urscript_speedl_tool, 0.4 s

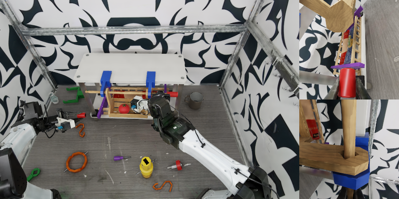R 41 553 485, 3 25 97, 2 -97 25, 9. L -331 686 467, 84 27 47, 8 80 -60, 24. Camera 889, 0 77 63, 100 1 0

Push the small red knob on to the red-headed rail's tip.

speedl(in_tool([0.000, 0.000, 0.000, 0.00, 0.00, 0.00]), a=5) # right
rq_move(255) # right
speedl(in_tool([0.026, -0.099, -0.013, 0.26, 0.09, 0.65]), a=5) # left
rq_move(255) # left
